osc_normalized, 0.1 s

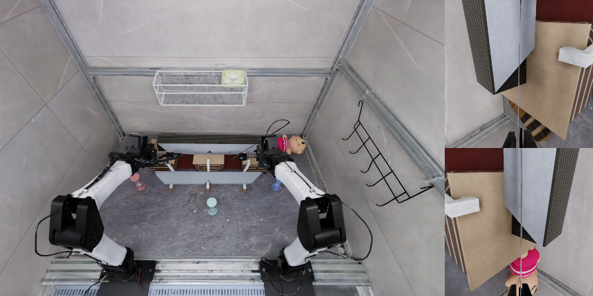R 448 -244 181, 74 -1 -67, 67 3 74, 2. L 453 266 180, 74 -1 -67, -67 4 -74, 2. Camera -125 -53 888, 65 -1 -76, 0 -100 0

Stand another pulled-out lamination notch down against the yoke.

[0.046, 0.004, -0.021, 0.010, 0.018, 0.002, 1.00, 0.043, -0.002, -0.024, -0.003, 0.024, 0.003, 1.00]
